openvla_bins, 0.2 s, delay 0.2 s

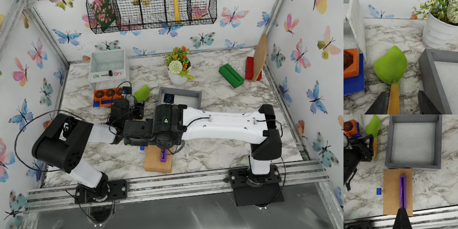R -21 52 683, -3 -3 100, 99 12 3, 0. L -154 -53 929, 25 -52 82, 97 7 -25, 44. Camera 860, -3 -51 -86

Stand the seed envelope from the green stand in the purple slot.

125 129 129 128 129 127 0 128 128 128 128 128 128 122
